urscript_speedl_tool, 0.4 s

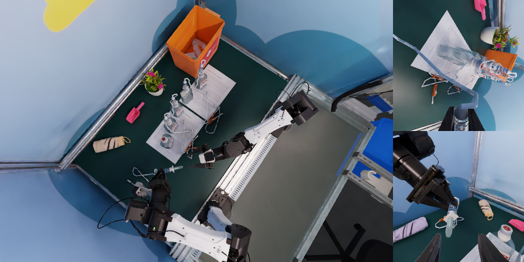R -28 698 0, -97 0 -24, -24 -2 97, 41. L -146 727 -49, -4 65 76, -19 -75 63, 17. Camera 941, 0 98 18, 100 0 0

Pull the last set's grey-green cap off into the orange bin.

speedl(in_tool([-0.002, -0.008, 0.052, 0.00, 0.00, 0.00]), a=5) # right
rq_move(144) # right
speedl(in_tool([0.005, -0.002, 0.001, 0.01, 0.01, 0.00]), a=5) # left
rq_move(255) # left
